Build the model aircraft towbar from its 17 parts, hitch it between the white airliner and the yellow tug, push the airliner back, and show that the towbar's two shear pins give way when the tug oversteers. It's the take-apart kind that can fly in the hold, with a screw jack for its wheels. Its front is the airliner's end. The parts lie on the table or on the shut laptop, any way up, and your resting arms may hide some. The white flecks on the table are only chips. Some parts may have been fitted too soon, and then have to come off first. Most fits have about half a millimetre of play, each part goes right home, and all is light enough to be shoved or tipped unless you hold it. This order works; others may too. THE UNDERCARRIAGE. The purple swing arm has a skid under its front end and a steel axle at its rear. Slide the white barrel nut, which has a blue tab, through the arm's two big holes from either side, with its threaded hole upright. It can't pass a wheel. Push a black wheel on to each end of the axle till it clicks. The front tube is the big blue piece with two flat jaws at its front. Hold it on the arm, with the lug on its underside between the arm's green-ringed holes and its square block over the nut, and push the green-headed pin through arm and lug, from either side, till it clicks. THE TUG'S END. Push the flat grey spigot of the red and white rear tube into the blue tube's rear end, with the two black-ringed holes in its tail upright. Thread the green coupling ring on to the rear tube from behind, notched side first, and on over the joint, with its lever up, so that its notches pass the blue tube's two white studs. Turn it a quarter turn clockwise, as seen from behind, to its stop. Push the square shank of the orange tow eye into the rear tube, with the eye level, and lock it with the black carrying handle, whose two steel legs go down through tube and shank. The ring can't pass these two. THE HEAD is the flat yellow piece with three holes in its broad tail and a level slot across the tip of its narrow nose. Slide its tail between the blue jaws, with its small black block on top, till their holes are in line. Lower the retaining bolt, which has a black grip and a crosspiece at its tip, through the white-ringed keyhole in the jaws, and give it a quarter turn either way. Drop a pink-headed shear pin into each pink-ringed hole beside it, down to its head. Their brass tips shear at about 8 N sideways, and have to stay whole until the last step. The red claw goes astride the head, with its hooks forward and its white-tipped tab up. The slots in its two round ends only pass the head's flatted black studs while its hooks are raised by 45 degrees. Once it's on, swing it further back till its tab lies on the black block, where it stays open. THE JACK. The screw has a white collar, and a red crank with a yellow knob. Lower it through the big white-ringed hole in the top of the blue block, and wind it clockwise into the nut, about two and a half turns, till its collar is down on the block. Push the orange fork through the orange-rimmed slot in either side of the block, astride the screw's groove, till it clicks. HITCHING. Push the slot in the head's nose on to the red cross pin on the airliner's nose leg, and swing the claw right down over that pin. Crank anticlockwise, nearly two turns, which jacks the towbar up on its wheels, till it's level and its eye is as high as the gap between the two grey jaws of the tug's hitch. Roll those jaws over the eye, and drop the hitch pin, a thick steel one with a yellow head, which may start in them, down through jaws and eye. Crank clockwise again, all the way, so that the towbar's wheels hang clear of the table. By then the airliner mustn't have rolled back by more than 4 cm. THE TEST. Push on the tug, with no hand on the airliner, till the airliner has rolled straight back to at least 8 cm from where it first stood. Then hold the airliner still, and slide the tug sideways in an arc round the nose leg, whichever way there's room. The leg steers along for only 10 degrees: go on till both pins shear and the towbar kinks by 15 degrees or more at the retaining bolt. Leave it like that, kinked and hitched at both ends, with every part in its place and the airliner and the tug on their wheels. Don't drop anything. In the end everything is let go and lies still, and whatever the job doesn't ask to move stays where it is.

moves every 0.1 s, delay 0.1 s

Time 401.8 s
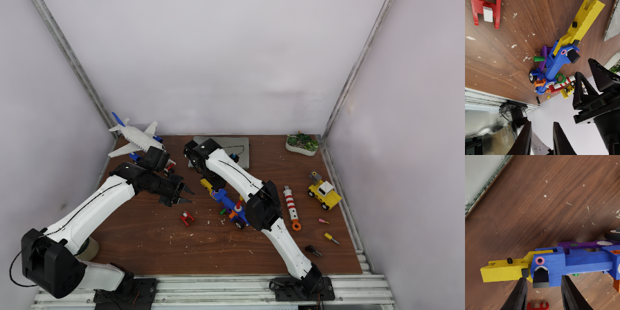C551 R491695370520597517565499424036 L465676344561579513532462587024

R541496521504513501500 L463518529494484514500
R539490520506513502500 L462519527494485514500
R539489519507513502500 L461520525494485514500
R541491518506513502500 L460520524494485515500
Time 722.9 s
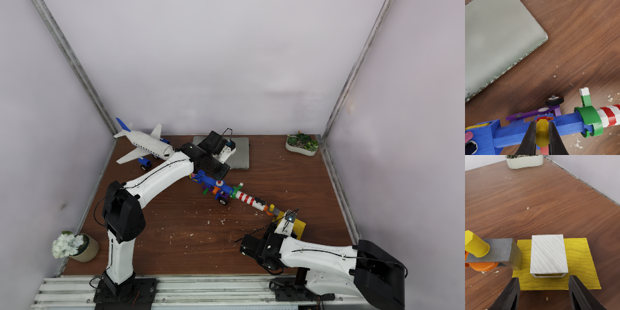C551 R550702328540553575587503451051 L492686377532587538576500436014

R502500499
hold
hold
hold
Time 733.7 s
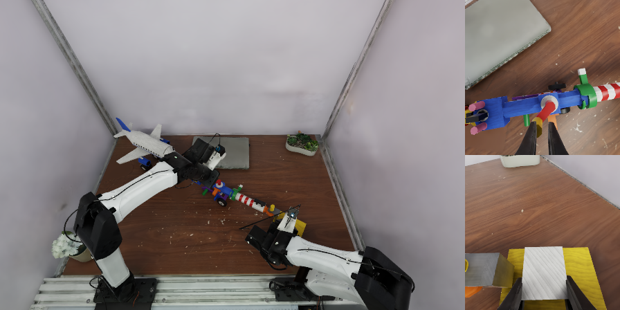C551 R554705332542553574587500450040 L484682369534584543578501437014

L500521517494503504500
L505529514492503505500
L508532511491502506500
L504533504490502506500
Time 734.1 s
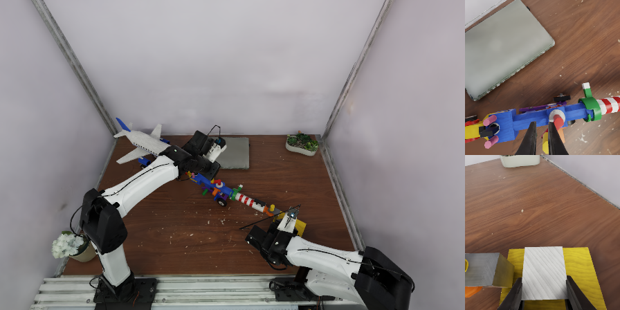C551 R554705332542553574587500450040 L486679377536581546577501437014

L505531501490502506500
L506531497490502506500
L508531498491501506500
L504533496491501506500
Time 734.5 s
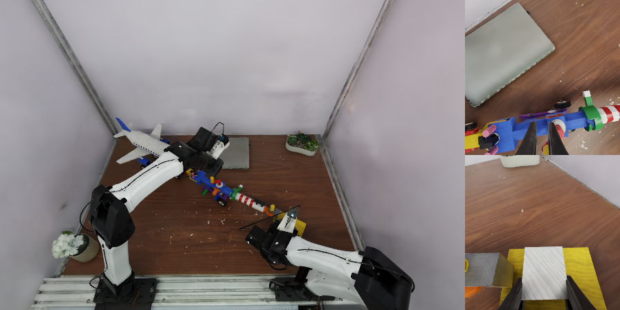C551 R554705332542553574587500450040 L488678379536581546577501437014

L504534493491501506500
L503533493491500506500
L504532494491500506500
L505532494491499506500
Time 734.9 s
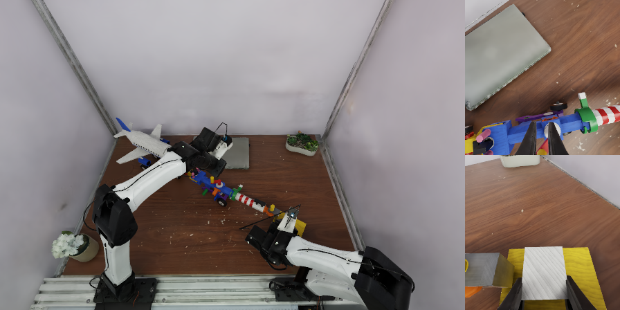C551 R554705332542553574587500450040 L491678378537581545576501435014

L504532495491499506500
L500533495491499506500
L497533496491499507500
L495534497491499507500
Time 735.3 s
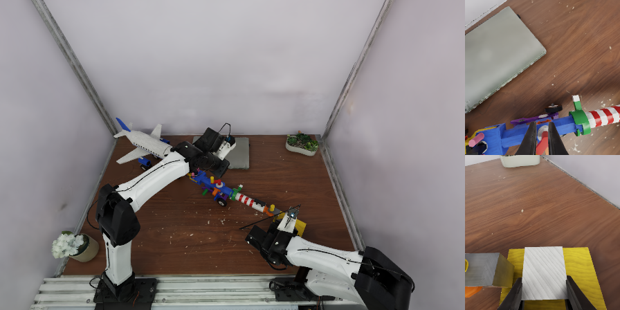C551 R554705332542553574587500450040 L494678378538581544576500435014

L495533497491499507500
L495534497492499507500
L495533497492499506500
L495530497493499506500
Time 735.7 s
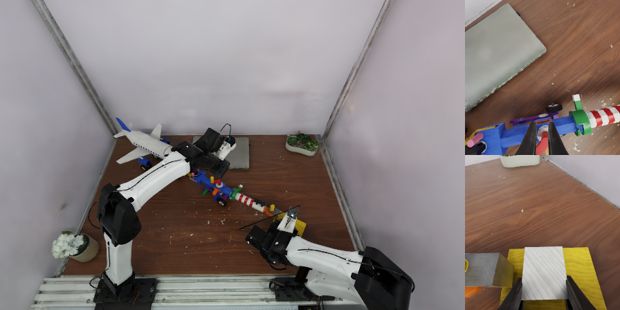C551 R554705332542553574587500450040 L494680378537583543576500435014

L495521497495499504500
L496511497497499503500
L497505498
L498503499
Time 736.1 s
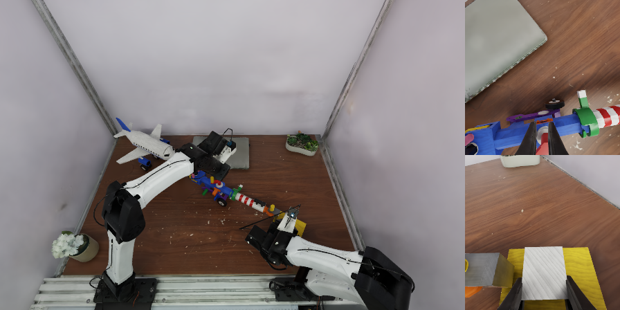C551 R554705332542553574587500450040 L493686377533586539576500436014

L499502500
hold
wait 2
L500501500500500500520
L500501500500500500520
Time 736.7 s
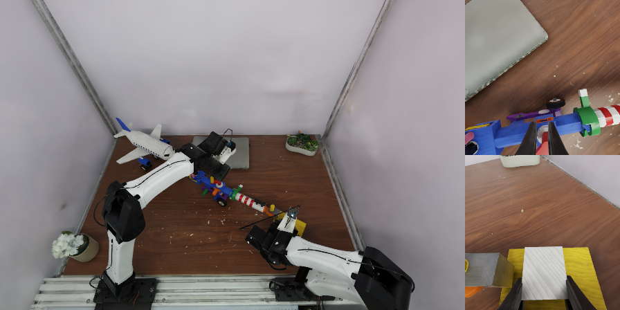C551 R554705332542553574587500450040 L492686377532587538577500436018

L500501500500500500511
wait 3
L495489497
L488478493500501499500
L483480488
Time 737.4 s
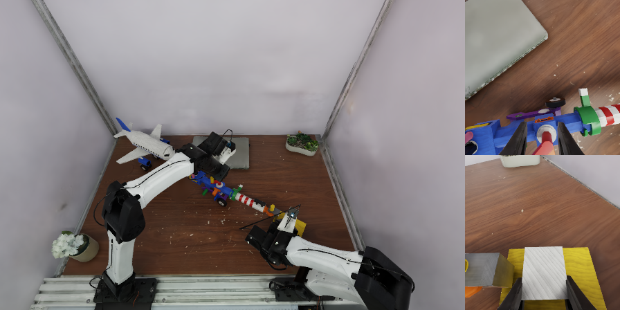C551 R554705332542553574587500450040 L492687376531587538577500436033

L481479486
L481478486502501498500
L485478489503501497500
L489480492504502497500
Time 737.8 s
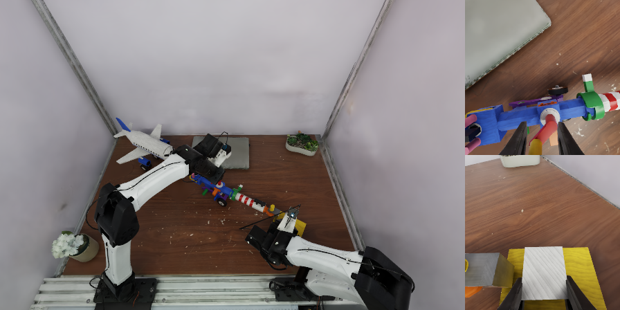C551 R554705332542553574587500450040 L487687372529589536577500437033

L490482493503502497500
L492481496504502496500
L493480496505502496500
L493479496505502495500
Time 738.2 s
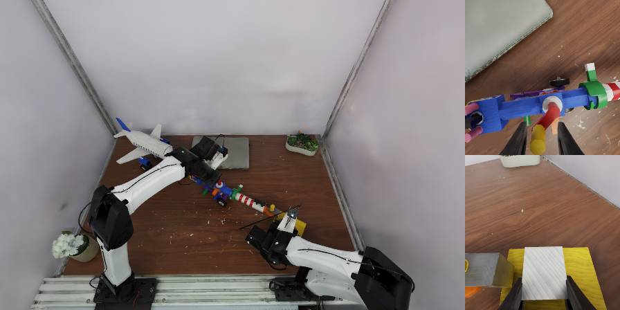C551 R554705332542553574587500450040 L483687369528589535578500437033

L496478498505502495500
L498478500505502495500
L500479501505502495500
L500481501504502496500
